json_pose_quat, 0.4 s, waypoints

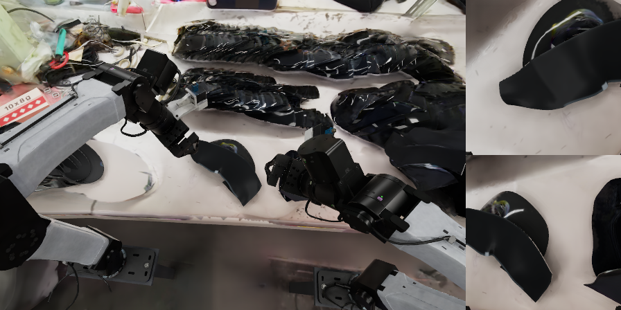R 221 -92 154, 50 37 -79, -2 -90 -44, 94. L 294 163 137, 17 -29 -94, -69 -72 10, 94. Camera -22 13 703, 45 3 -89, 11 -99 2
{"right": {"position": [0.221, -0.092, 0.154], "rotation": [0.214, -0.942, 0.067, -0.248], "gripper": 0.094}, "left": {"position": [0.294, 0.163, 0.137], "rotation": [0.104, 0.918, -0.358, 0.132], "gripper": 0.094}}

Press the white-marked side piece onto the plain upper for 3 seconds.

{"right": {"position": [0.214, -0.144, 0.180], "rotation": [0.239, -0.916, 0.048, -0.318]}, "left": {"position": [0.281, 0.185, 0.163], "rotation": [0.097, 0.905, -0.366, 0.194]}}
